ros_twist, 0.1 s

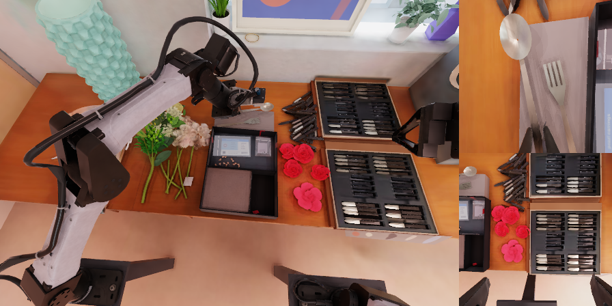R 267 -352 300, 45 1 -89, -1 -100 -2, 92. L 482 -51 73, 23 -44 -87, -96 3 -27, 8. Camera 98 -66 572, 43 6 -90, 6 -100 -3

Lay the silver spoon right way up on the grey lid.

right_twist: {linear: {x: 0.000, y: 0.000, z: 0.000}, angular: {x: 0.00, y: 0.00, z: 0.00}}
right_gripper: {position: 0.092}
left_twist: {linear: {x: 0.000, y: 0.000, z: 0.000}, angular: {x: 0.00, y: 0.00, z: 0.00}}
left_gripper: {position: 0.000}
